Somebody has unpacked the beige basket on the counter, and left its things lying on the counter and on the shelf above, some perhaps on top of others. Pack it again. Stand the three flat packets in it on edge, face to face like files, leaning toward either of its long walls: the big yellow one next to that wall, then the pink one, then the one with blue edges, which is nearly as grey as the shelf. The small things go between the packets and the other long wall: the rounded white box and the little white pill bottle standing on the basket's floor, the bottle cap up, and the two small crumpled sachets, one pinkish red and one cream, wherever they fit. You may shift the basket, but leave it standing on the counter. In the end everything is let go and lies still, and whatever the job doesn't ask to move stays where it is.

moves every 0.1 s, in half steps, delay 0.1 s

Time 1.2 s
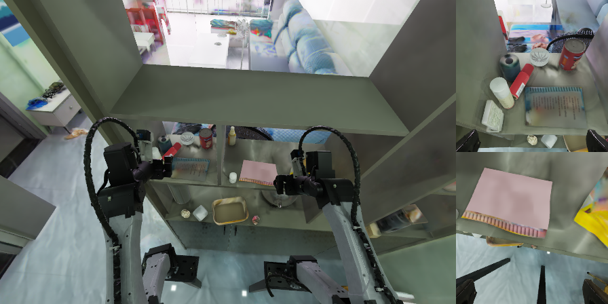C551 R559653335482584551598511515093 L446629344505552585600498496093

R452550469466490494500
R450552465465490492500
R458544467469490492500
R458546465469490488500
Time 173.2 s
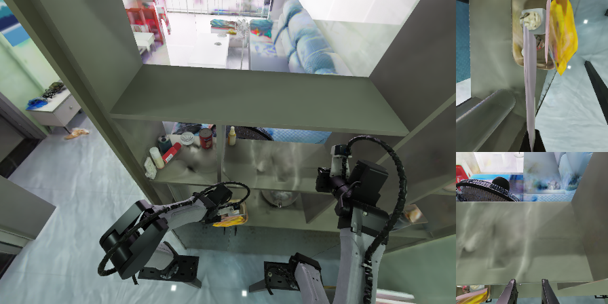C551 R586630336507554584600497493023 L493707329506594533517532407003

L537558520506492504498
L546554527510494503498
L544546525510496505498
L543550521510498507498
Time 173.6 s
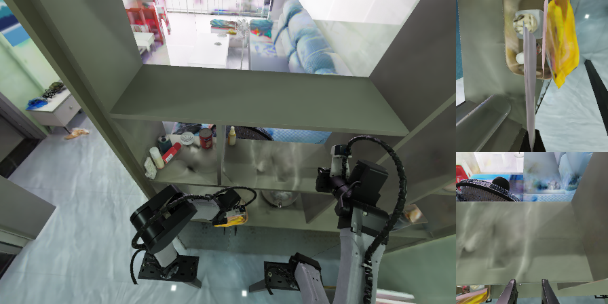C551 R586630336507554584600497493023 L498716330502595533518532407003

L541548517510500507498
L541550515508500507498
L533546508506500508498
L524536506506498506498
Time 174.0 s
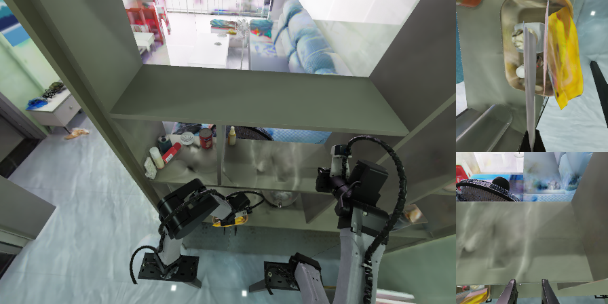C551 R586630336507554584600497493023 L507725333499593536515535408003

L518530503504498506498
L512528499504500506498
L506526498502500506498
L498522494502500506498
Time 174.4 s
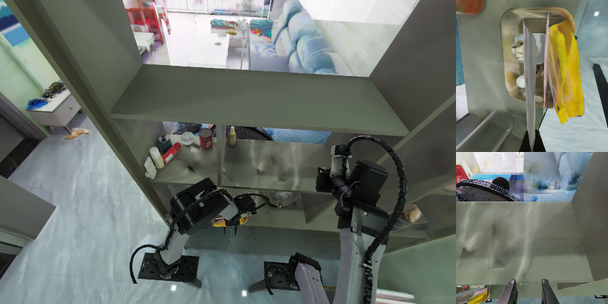C551 R586630336507554584600497493023 L511728334499593537515537408003

L498520496500500506498
L500520496502500506498
L504524494502500508498
L501526492500500508498
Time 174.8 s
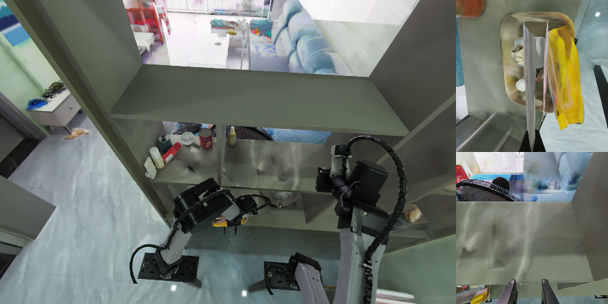C551 R586630336507554584600497493023 L513730334499592538516538409003

L496522492500500508498
L490516495500498506498
L486514495500500506498
L488512493500500506498
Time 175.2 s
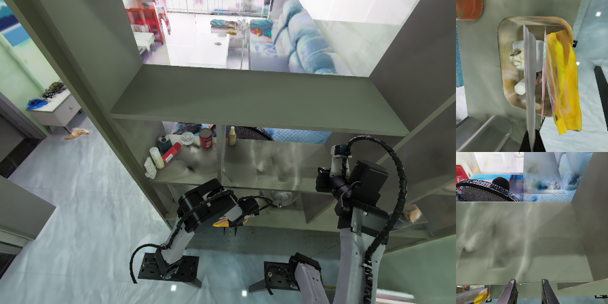C551 R586630336507554584600497493023 L515731334499592539515538409003

L486514493500500508498
L486514493500500508498
L486512493498500506498
L490508493
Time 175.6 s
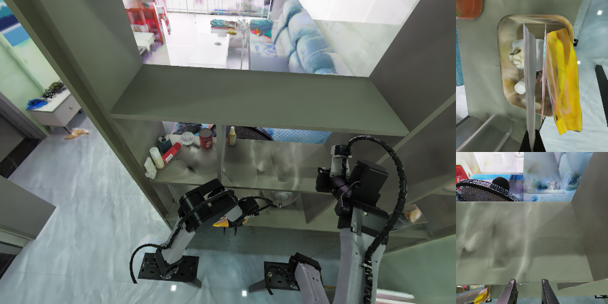C551 R586630336507554584600497493023 L515732334498592539515539409003

L492504495
L492504495
L492504495
L494504496
hold
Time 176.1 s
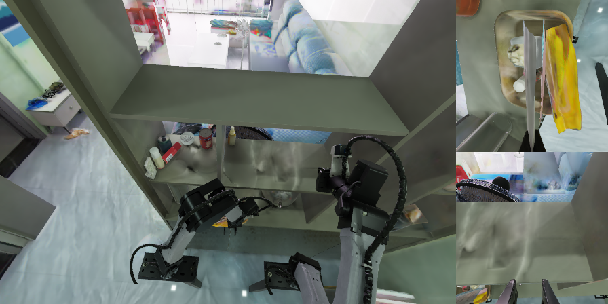C551 R586630336507554584600497493023 L514733334497592539515539409003

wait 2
L498512492498502496498
L497520486498504492498
L499520486498504492498
L507516486495506490498
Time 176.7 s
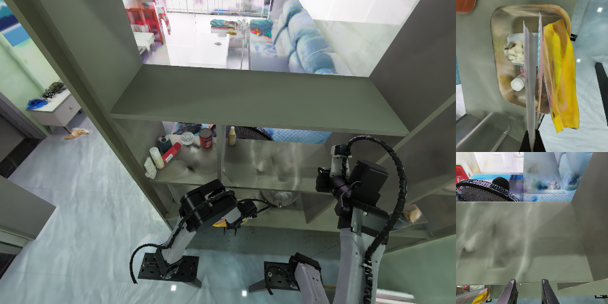C551 R586630336507554584600497493023 L512734333497592539515539409003

L517510489495506488498
L519510487493506488498
L515510487494506492498
L513510483492506495498
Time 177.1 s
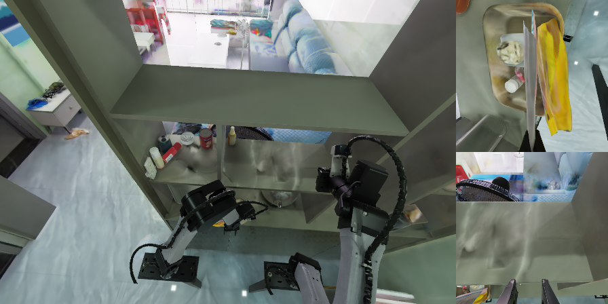C551 R586630336507554584600497493023 L512737331499593537515537408003

L513508479492504495498
L513508477490504495498
L511508479492502495498
L509506485492502495498
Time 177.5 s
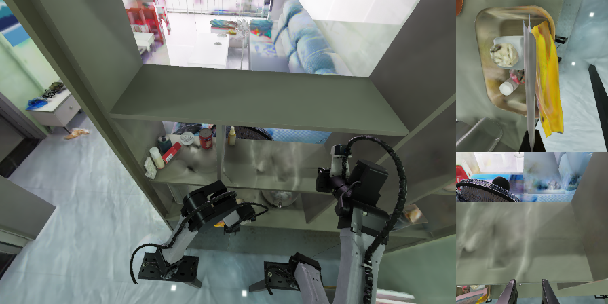C551 R586630336507554584600497493023 L512738329501594535514535407003

L507504490494502496498
L507502492496502496498
L505502492
L508502494
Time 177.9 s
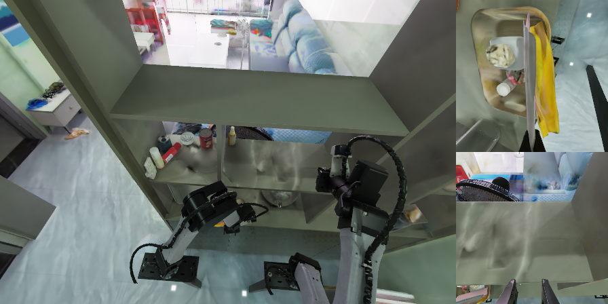C551 R586630336507554584600497493023 L513738328501594534514534407003

L506502494
L506500498
L504500498
hold
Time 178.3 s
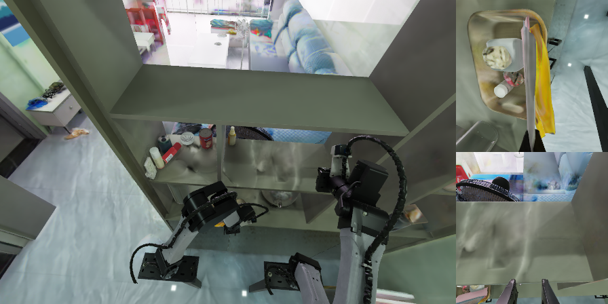C551 R586630336507554584600497493023 L513738327502595533514532406003

hold
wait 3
L499510510498500500498
L497520518
L496528524496502500498
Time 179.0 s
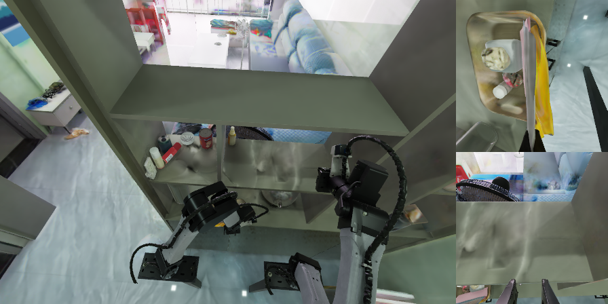C551 R586630336507554584600497493023 L513739327503595532514531406003

L500528532496502498498
L504526534494502496498
L508526534494504496498
L508526532492506497498
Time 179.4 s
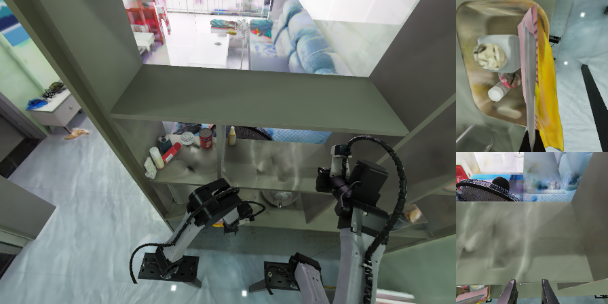C551 R586630336507554584600497493023 L512745330501596529515529405003

L508524530492506497498
L505516522494506496498
L507512518494506496498
L505512516494506498498
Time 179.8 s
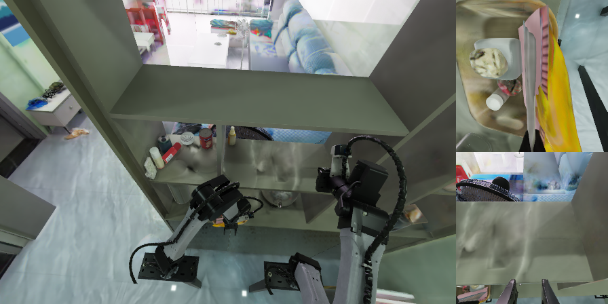C551 R586630336507554584600497493023 L512749333503597526515525404003

L507514518492504499498
L503512512492504499498
L501510510492504499498
L499512510492504500498
